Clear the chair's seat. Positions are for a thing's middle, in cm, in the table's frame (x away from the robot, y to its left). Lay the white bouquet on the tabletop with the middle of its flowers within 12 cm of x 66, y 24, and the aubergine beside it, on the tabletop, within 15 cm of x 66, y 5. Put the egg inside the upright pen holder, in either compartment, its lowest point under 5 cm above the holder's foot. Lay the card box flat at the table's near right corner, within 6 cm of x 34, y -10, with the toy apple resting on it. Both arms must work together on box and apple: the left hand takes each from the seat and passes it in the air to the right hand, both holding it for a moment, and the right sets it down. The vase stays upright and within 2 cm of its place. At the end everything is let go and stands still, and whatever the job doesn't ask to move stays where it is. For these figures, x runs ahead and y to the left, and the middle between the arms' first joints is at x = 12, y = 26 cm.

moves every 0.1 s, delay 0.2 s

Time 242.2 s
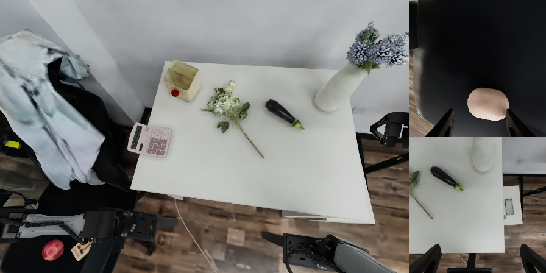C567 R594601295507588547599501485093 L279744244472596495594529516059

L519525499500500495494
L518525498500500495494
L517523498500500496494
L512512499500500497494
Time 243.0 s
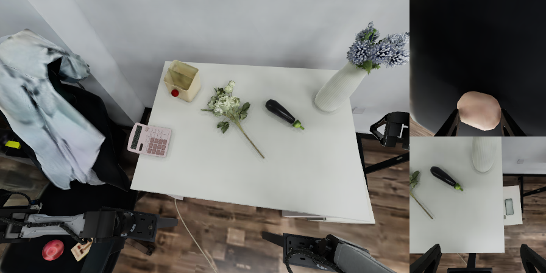C567 R594601295507588547599501485093 L280748244472596495594529516049

L514511500501500495500
L514511500501500495500
L514511500501499495500
L514511500501499495500
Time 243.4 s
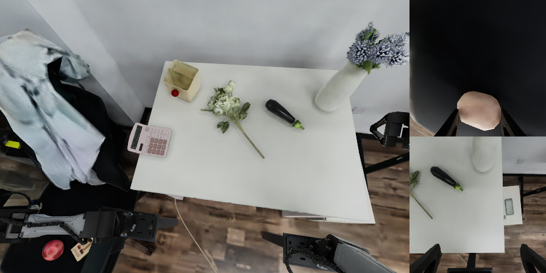C567 R594601295507588547599501485093 L280748244472596495594529516049

L514511500500500495500
L514511500500500495500
L514511500500500495500
L514511500501500495529
L514511500501499495529
L513510500501499495517
L504500501
L502499501
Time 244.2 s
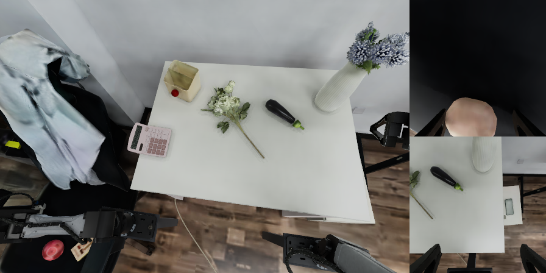C567 R594601295507588547599501485093 L283751244475597495595526516077

L501499501
L502495501
L503491501
L505480502
L507470502
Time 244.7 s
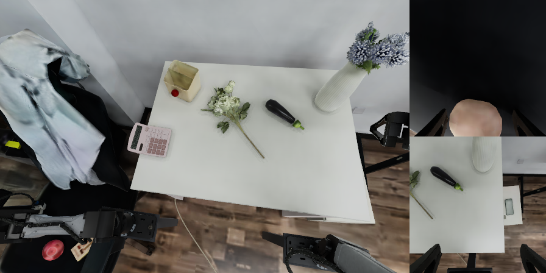C567 R594601295507588547599501485093 L283751244474597495595526516077

L505456503
L494440503500500505500
L478429503500500511500
L465423503500500515500
